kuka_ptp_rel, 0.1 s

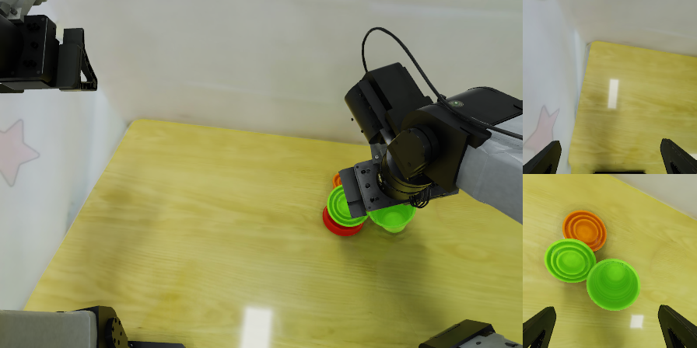R joints 26 69 54 -59 19 11, 241 -171 147, 38 -17 -91, 16 -95 25, 92. L joints 14 78 99 -85 7 10, 275 277 316, 45 -1 -89, 3 -100 3, 92. Camera -48 0 594, 57 5 -82, 5 -100 -2

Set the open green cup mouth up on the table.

R: PTP_REL {A1 -0.36, A2 0.23, A3 -1.95, A4 2.11, A5 0.05, A6 -0.67}
